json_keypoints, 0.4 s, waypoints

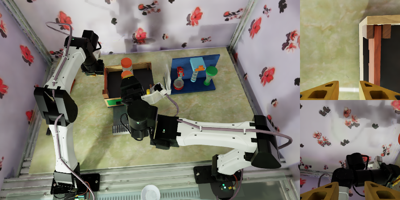R 249 29 374, 99 14 1, 3 -16 -99, 24. L 474 215 152, 25 1 -97, 2 -100 -1, 20. Camera -117 -19 841, 52 -2 -85, -7 -100 -2
{"right": {"points": [130.4, 11.3, 373.7, 248.5, 32.1, 395.9, 249.8, 25.0, 352.9]}, "left": {"points": [444.4, 213.4, 268.7, 474.5, 195.0, 152.3, 473.8, 234.8, 152.6]}}

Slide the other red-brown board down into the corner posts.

{"right": {"points": [130.4, 11.3, 373.7, 248.5, 32.1, 396.4, 249.8, 24.9, 352.6]}, "left": {"points": [429.8, 369.3, 239.2, 433.7, 345.8, 119.2, 442.6, 393.0, 119.9]}}
